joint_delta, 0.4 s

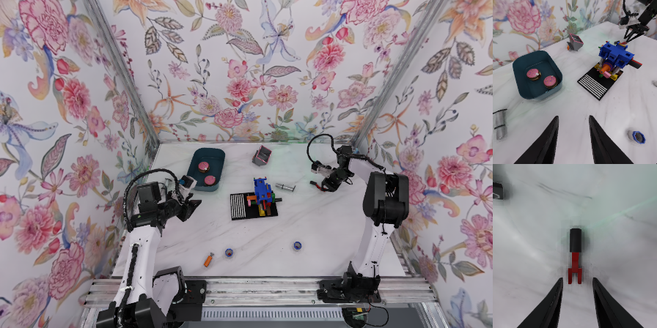R joints -6 121 88 -48 -10 -56, 431 -317 38, 17 16 -97, 77 -64 3, 41. L joints 14 55 40 -33 41 37, 272 257 189, 65 -52 -56, -63 -78 -1, 44. Camera -124 71 882, 63 -1 -77, 0 -100 1

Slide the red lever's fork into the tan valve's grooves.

R506512474536505512501 L500500500500500500501
